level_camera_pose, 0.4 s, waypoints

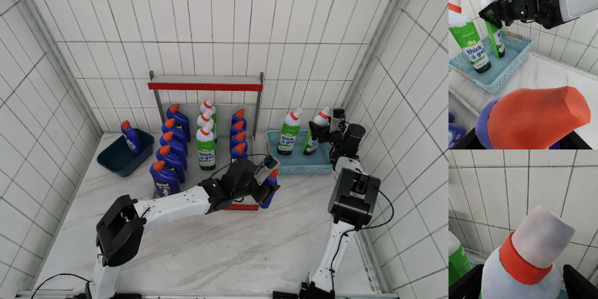R 396 702 744, -29 7 95, 96 0 29, 84. L 153 692 452, 76 43 48, 53 1 -85, 65. Camera 900, 0 76 65, 100 0 0
R599676436471507595596500529084 L538673363576543548553501415065

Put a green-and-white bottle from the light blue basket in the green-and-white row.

R599676436471507595596500529024 L528663370552535578583500444025
